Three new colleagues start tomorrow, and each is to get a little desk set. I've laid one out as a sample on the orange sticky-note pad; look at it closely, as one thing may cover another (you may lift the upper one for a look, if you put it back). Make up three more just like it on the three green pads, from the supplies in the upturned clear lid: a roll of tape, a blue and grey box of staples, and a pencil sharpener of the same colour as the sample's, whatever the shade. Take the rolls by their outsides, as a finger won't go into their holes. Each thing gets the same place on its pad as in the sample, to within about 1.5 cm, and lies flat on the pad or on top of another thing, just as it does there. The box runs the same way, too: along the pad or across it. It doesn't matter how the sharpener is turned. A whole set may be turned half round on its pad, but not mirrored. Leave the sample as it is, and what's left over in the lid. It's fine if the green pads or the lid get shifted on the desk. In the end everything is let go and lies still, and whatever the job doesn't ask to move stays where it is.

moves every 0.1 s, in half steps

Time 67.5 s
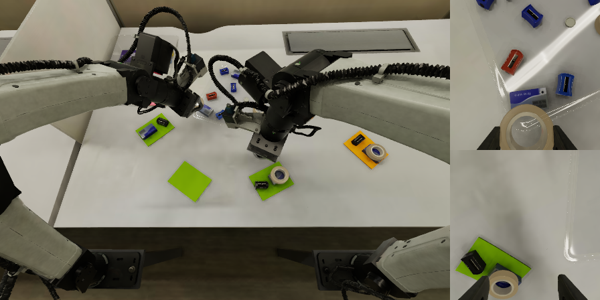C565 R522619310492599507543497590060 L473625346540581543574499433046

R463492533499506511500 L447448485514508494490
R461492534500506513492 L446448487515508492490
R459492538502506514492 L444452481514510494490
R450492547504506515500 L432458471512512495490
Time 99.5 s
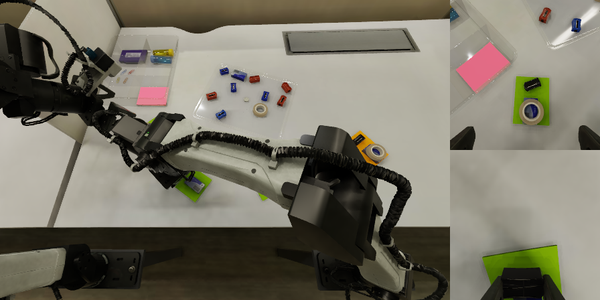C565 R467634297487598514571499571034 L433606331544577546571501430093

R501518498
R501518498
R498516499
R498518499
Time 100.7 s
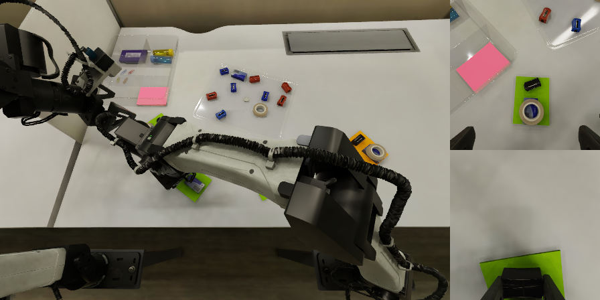C565 R466636298486598515571500571034 L433606331544577546572501430093

R501510498
R501508498
R502508496
R503508499
R503506499
R503506499
R501506498
R500504500
R500504500
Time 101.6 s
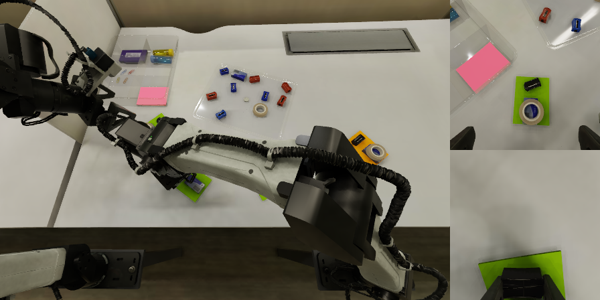C565 R467636297486598515571500571034 L433606331544577546572501430093

hold
hold
hold
hold
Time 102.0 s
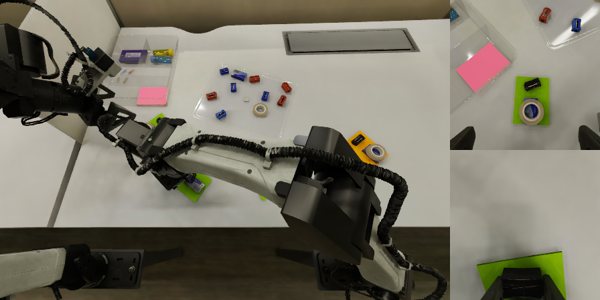C565 R467637297487598514571499571034 L433606331544577546572501430093

R500498500500500500516
R500498500500500500516
R500498500500500500511
hold
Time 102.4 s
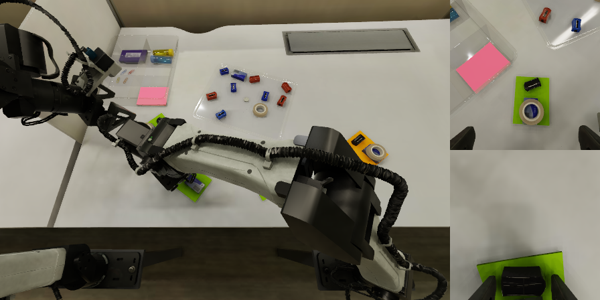C565 R467637297487598514571499571048 L433606331544577546572501430093

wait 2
R500480500
R500462500
R497444501
R497434501
R523436516
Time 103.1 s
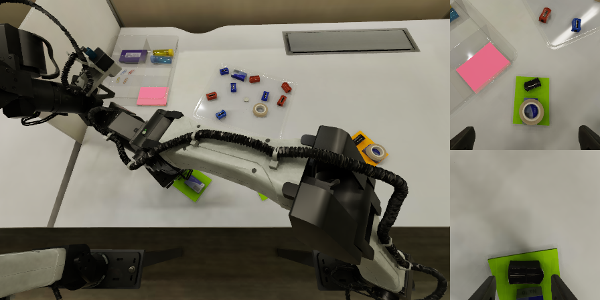C565 R465631298485598515571500571048 L433606331544577546572501430093

R548440533497502496500
R566440542496502496500
R576436558499502497500
R575430561502500501500
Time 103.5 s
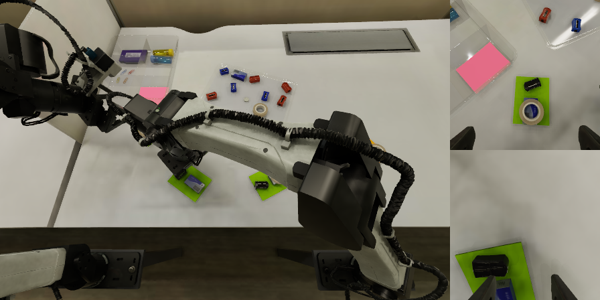C565 R474630306490599512574499567048 L433606331544577546572501430093

R573428556501498503500
R556440532
R559452529500494500511
R565458532498494499511
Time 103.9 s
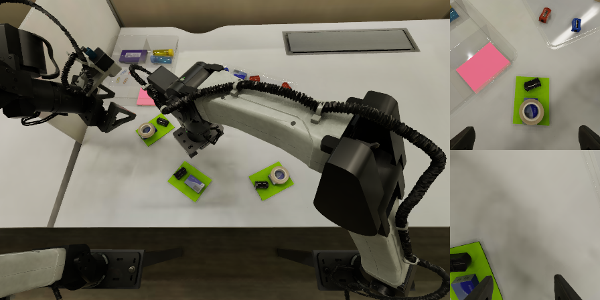C565 R482626314490599512576500565056 L433606331544577546572501430093

R573458543498494499506
R559454534
R562454537500496500507
R561452535500494500507
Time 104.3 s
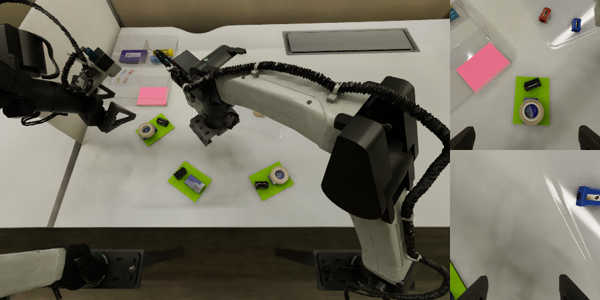C565 R492626323492599510577500564064 L433606331544577546572501430093

R566452542500494500500
R549450531502494501500
R554450540
R555454543502496501500
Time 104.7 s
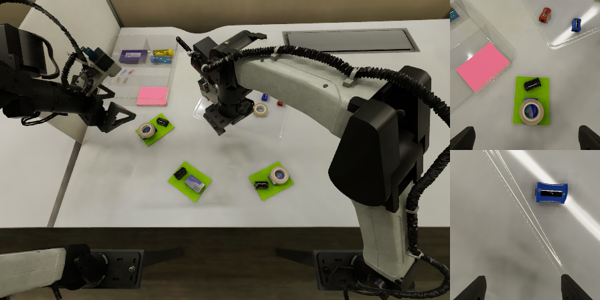C565 R501625329494599508578500563066 L433606331544577546572501430093

R564458552
R549462540
R555478538498496499500
R558490536493494496500
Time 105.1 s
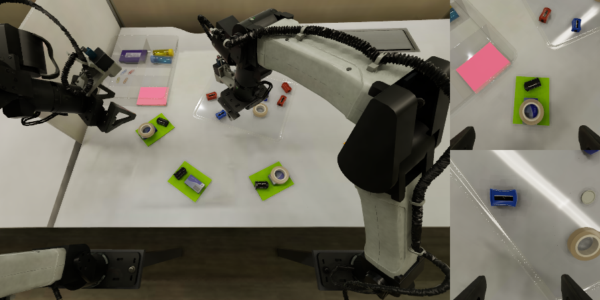C565 R510621338493599510580499561066 L433606331544577546572501430093

R563494544493494496500
R549500531493494496500
R556506530492496494500
R553506528492494494500
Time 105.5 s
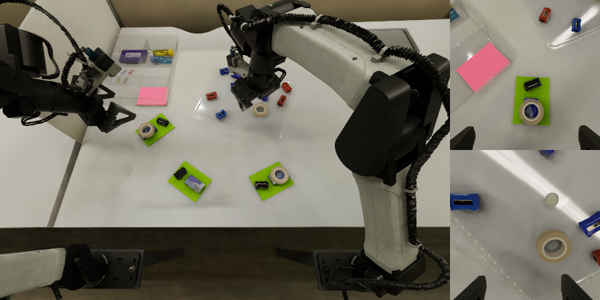C565 R518622346494599509581499559066 L433606331544577546572501430093

R551504532493494496500
R548504526493494496500
R540502513493494496500
R524510501495494497500
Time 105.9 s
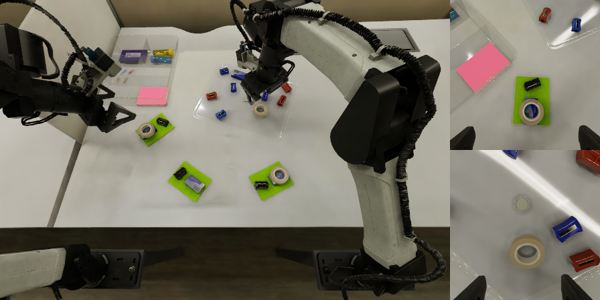C565 R524623352495600508581499559066 L433606331544577546572501430093

R512518493495492497500
R508524493495494497500
R504524496496494498500
R503522499498494499500
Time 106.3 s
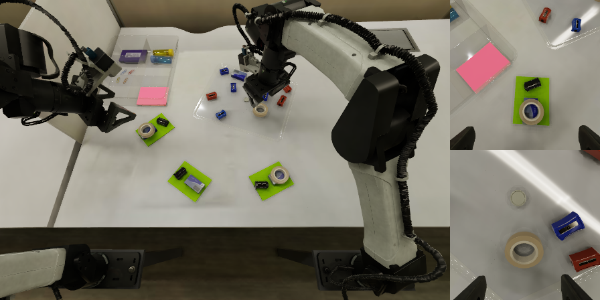C565 R526626351497600505581500559066 L433606331544577546572501430093

R503526499498494499500
R503526499
R502526501
R502518501
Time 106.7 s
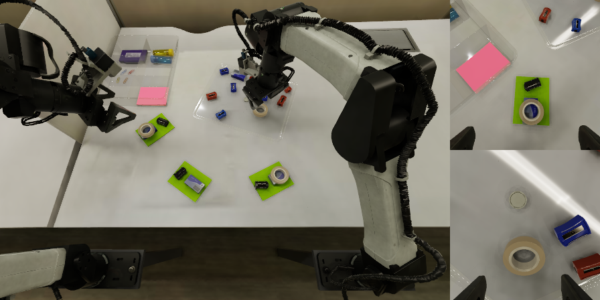C565 R526628351497600505581500559066 L433606331544577546572501430093

R502514501
R503512499
R504510497
R504508497
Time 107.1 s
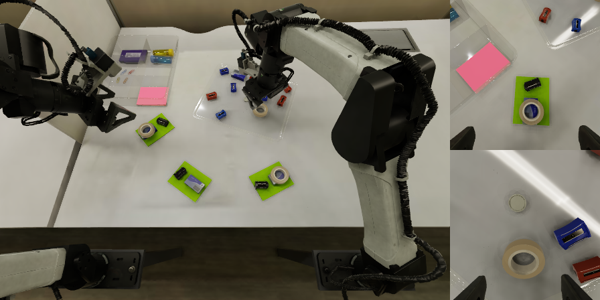C565 R526629352496600506580499559066 L433606331544577546572501430093

R504508497
R504508497
R503506499
R503504499
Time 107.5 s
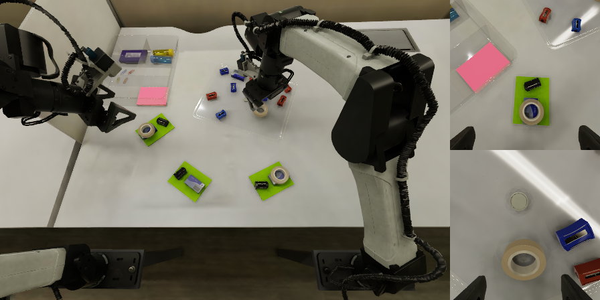C565 R526630351497600505579499561066 L433606331544577546572501430093

hold
hold
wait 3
R502510496497500501505
R503522495496500498505
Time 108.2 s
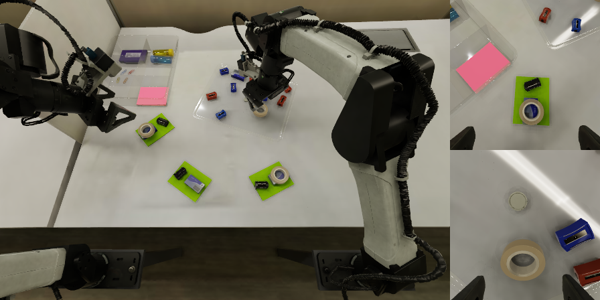C565 R527630351497600505579500561069 L433606331544577546572501430093

R503526495
R501524498
R500522500
R499522502
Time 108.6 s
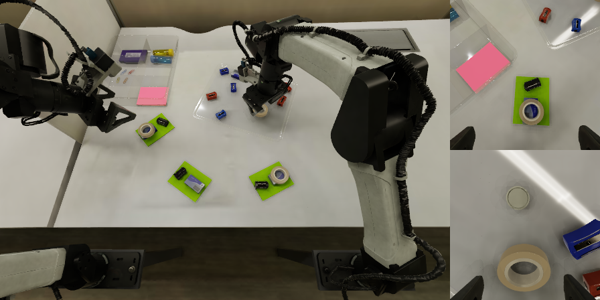C565 R527635350498600502579500561070 L433606331544577546572501430093

R501514503
R499510506
R497510505502500501500
R499514502
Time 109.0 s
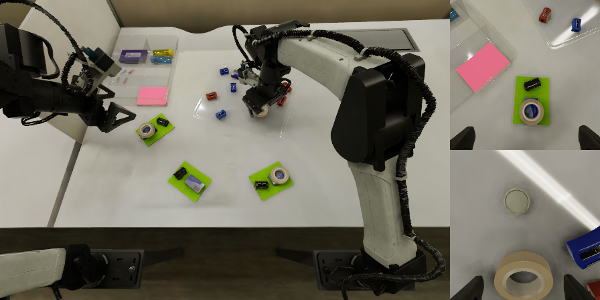C565 R527637350497600503579500561070 L433606331544577546572501430093

R500514500
R499506502
R497494505504500502500
R497494505
R499494506
R498494504
R498496504
R498494504
R498496504
R499494502
R499496502
R499496502
R499496502
R499496502
R499496502
R499496502
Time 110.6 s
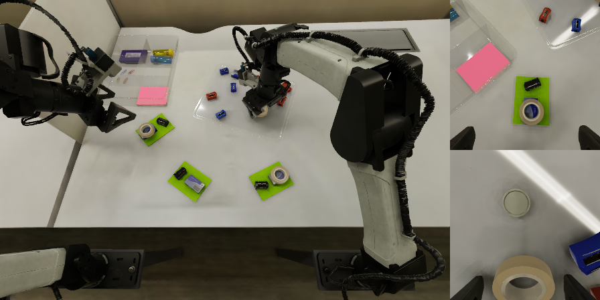C565 R527638350497600503579500561070 L433606331544577546572501430093

R499496502502500501466
R499496502502500501466
R498496499500500500483
R500496496498500499491
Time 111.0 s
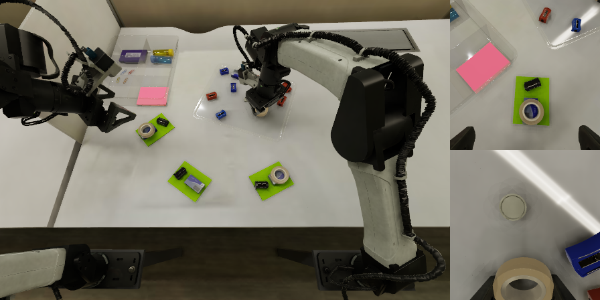C565 R527638351497600504579500561046 L433606331544577546572501430093

R500496496498500499491
R499496497498500499491
R499478497
R499460497
R499444497
R498432499
R478422467
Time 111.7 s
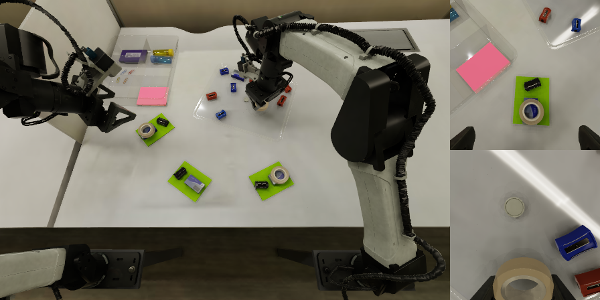C565 R526631352496600506579500561046 L433606331544577546572501430093

R459418435
R449430414
R436428408
R441434413
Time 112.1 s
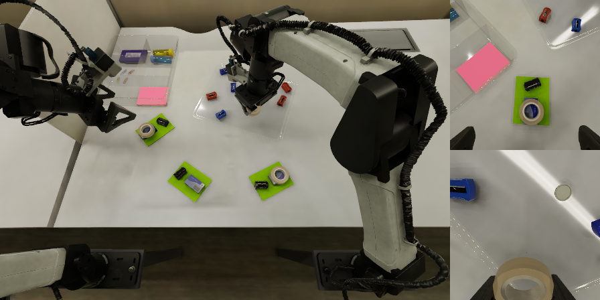C565 R517625342497600503577501564046 L433606331544577546572501430093

R466452443502508501490
R471462446503510499490
R467468441503510499490
R454464435504510500490
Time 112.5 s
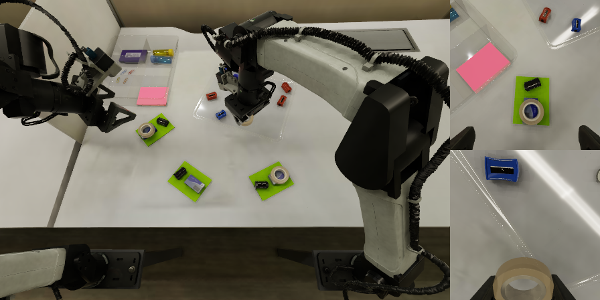C565 R513623333498600501578501563046 L433606331544577546572501430093

R457460452508506502490
R453460455510506503490
R457464452510508503490
R451466445507510504490
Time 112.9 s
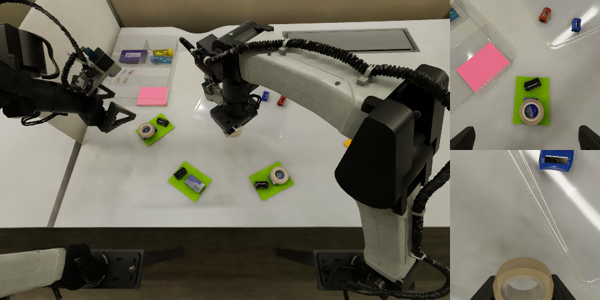C565 R504622323498600500577501564046 L433606331544577546572501430093

R462468459507510504490
R455466455509508504490
R455468451510508503490
R449468441510508503490
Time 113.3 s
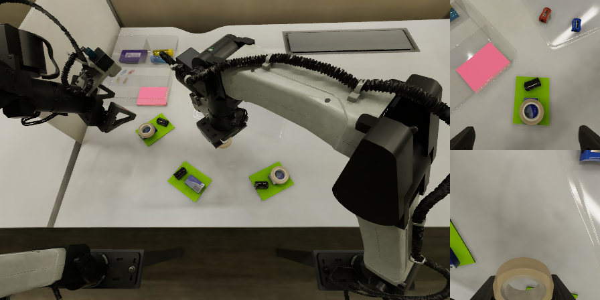C565 R496621313498600500577502563046 L433606331544577546572501430093

R460468455510508503490
R460470455510508503490
R460472455510510503490
R454474448510510503490
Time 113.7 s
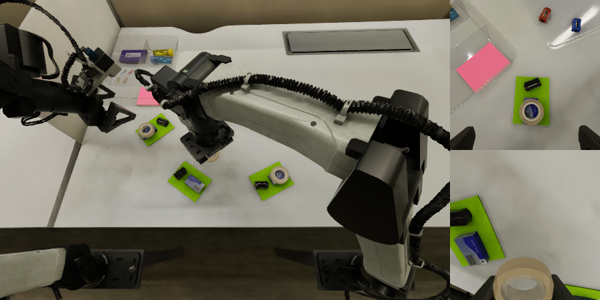C565 R488621304498600500577502564046 L433606331544577546572501430093

R463474462510508503490
R459478457510508503490
R459482462510510503490
R458484464512510504490
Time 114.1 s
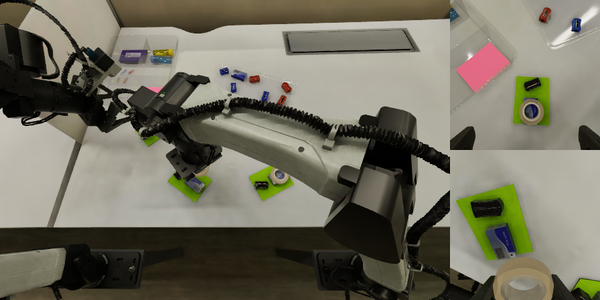C565 R482621294498600500577502564046 L433606331544577546572501430093

R457486470512508504490
R466486483512508504490
R477498502510508503490
R486510511511508501490
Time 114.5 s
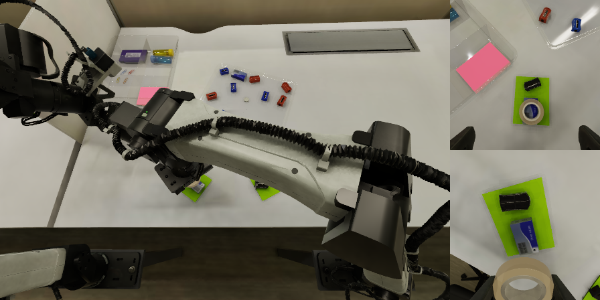C565 R477620289496600501577503563046 L433606331544577546572501430093

R489518513509508500490
R494524513510506498490
R497528510509506495490
R498528508507506495490
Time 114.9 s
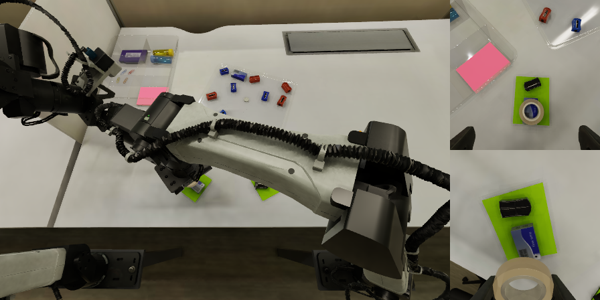C565 R477622289494600502578503563046 L433606331544577546572501430093

R496526507506506496490
R497530505507504495490
R498528504507504495490
R497522505507504495490
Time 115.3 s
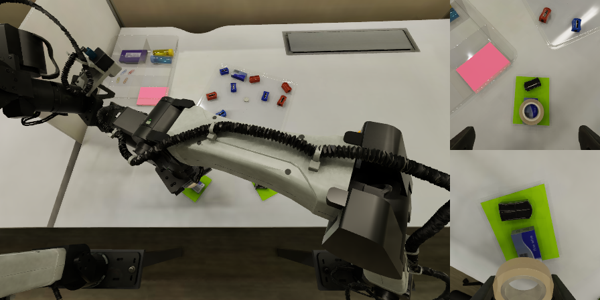C565 R476624289494600502578504562046 L433606331544577546572501430093

R499518506507504495490
R501516507507504495490
R501516507505504494490
R503514508505504494490
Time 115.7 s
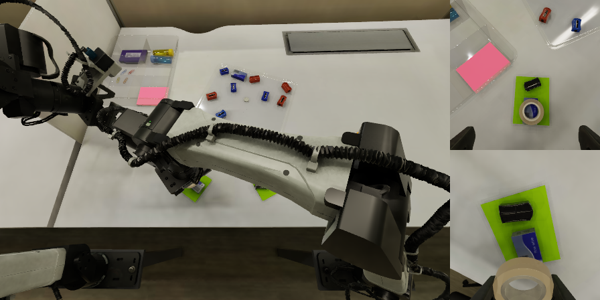C565 R476625289494600503578503562046 L433606331544577546572501430093

R502512505505502494490
R500506504
hold
R498496504
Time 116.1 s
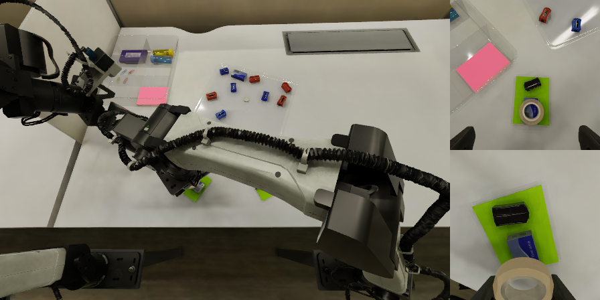C565 R476627290497600505579500561046 L433606331544577546572501430093

R498496504
R497496501
R497496501
R497496501
R497496501
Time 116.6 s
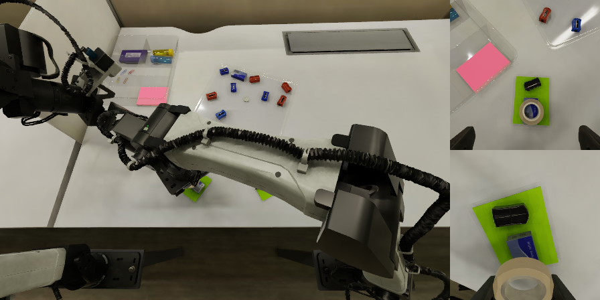C565 R476627290497600505579499561046 L433606331544577546572501430093

hold
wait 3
R504502497
R505504498502500501490
R506514496
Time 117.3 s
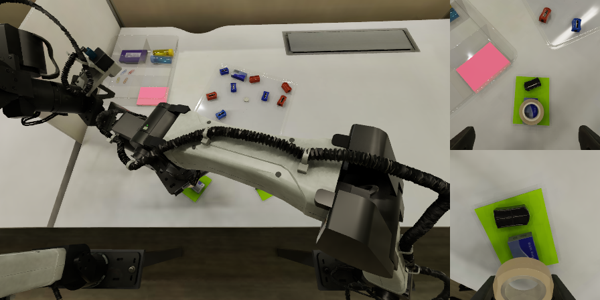C565 R476627290496600505579500561046 L433606331544577546572501430093

R508524497500500500490
R505520498
R500516500
R500518500
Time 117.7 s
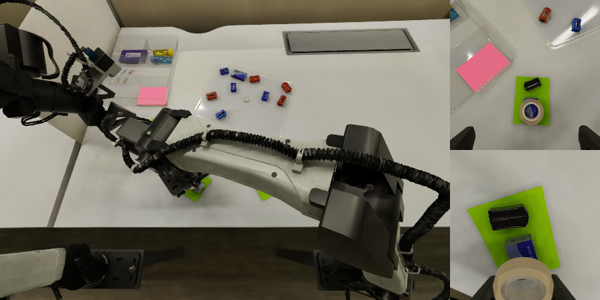C565 R477629290497600505579499561046 L433606331544577546572501430093

R503518499
R503518499
R502520501
R503520499
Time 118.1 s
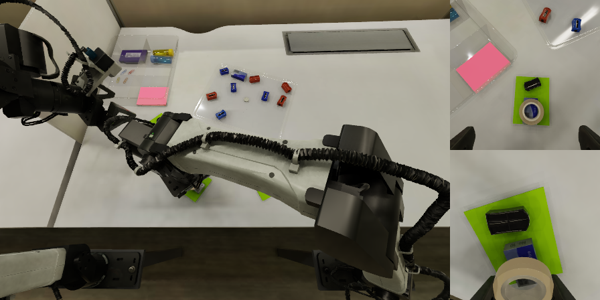C565 R477631290496600505579500561046 L433606331544577546572501430093

R503520499
R500520500
R503518499
R505518498
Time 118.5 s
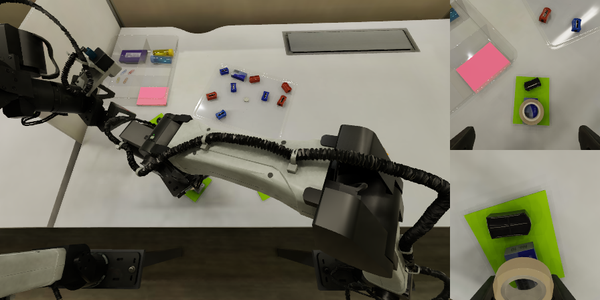C565 R476632290495600506579500561046 L433606331544577546572501430093

R506516496
R505516498
R505514498
R505512498
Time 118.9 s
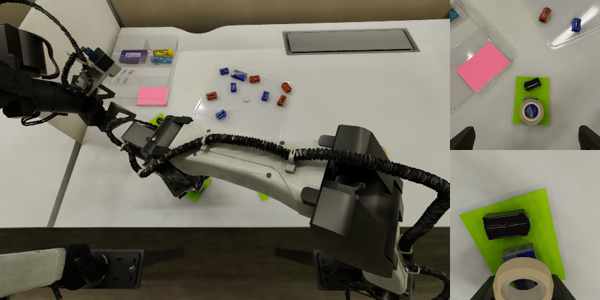C565 R476634290496600505579500561046 L433606331544577546572501430093

R503508499
hold
hold
hold
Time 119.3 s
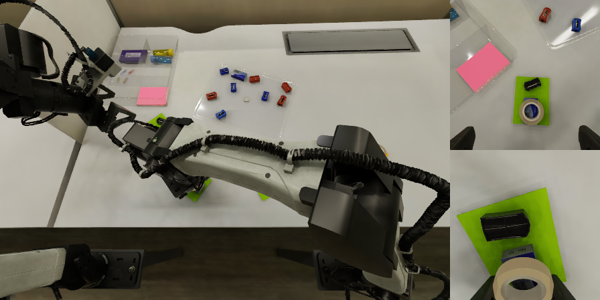C565 R476634290496600506579500561046 L433606331544577546572501430093

hold
hold
R503500499501500498516
R500500500501500498516
R500500500501500498511
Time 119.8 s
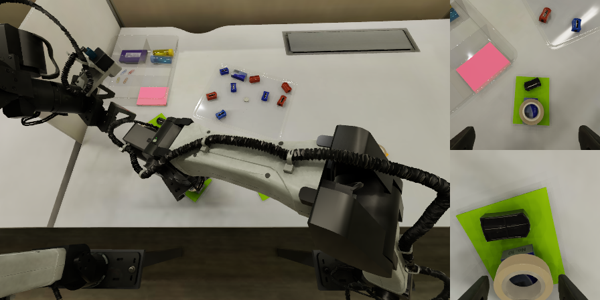C565 R477634290496600505579500561061 L433606331544577546572501430093

hold
hold
R500494500
R500478500
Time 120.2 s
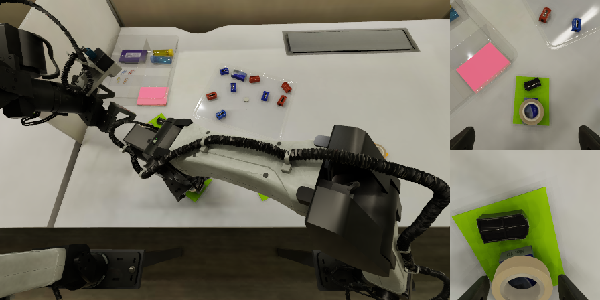C565 R477635290497600506579499561061 L433606331544577546572501430093

R498462499
R498446499
R498436499
R508414497500500500510
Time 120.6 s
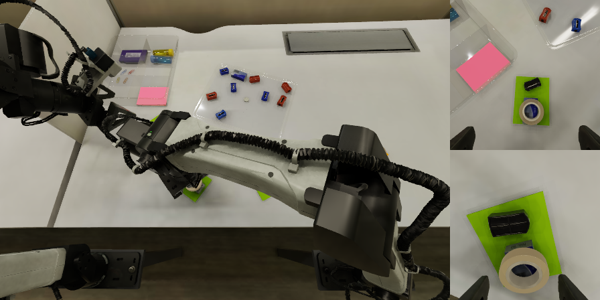C565 R476630291496600506579499561061 L433606331544577546572501430093

R518392495498500499510
R540374500498500499528
R562364502498500499524
R570386499498500499512
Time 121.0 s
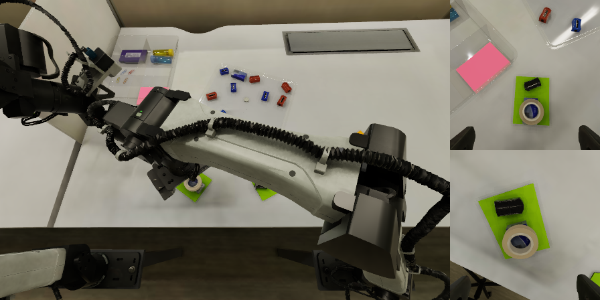C565 R479617290499600505579498561093 L433606331544577546572501430093

R562404502
R547426501
R537446498500496504500
R535458497
